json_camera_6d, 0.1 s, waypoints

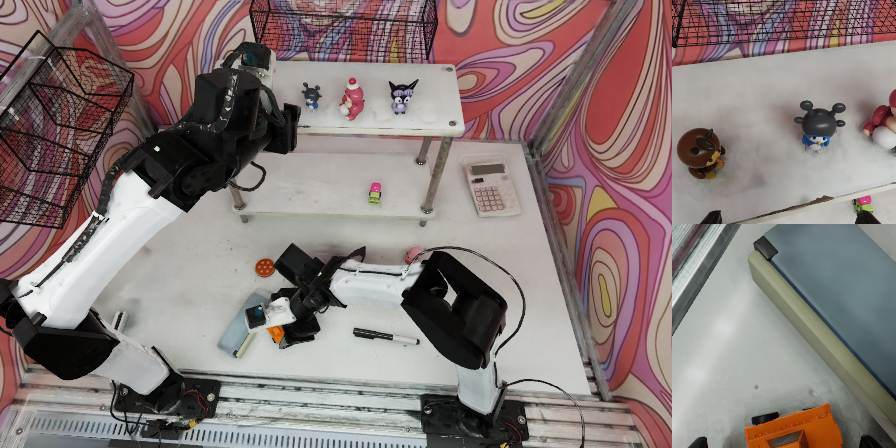R -122 228 838, -56 63 54, -38 -77 51, 62. L -95 -187 644, 26 -55 80, 96 21 -17, 57. Camera 853, 0 -55 -84
{"right": {"position": [-0.122, 0.228, 0.838], "rotation": [-0.736, -0.078, -0.673, -0.382, -0.773, 0.507], "gripper": 0.062}, "left": {"position": [-0.095, -0.187, 0.644], "rotation": [0.070, -0.811, -0.581, 0.963, 0.206, -0.172], "gripper": 0.057}}

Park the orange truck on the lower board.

{"right": {"position": [-0.128, 0.230, 0.845], "rotation": [-0.734, -0.085, -0.674, -0.372, -0.780, 0.504], "gripper": 0.062}, "left": {"position": [-0.147, -0.140, 0.660], "rotation": [0.109, -0.831, -0.545, 0.965, 0.219, -0.142], "gripper": 0.057}}
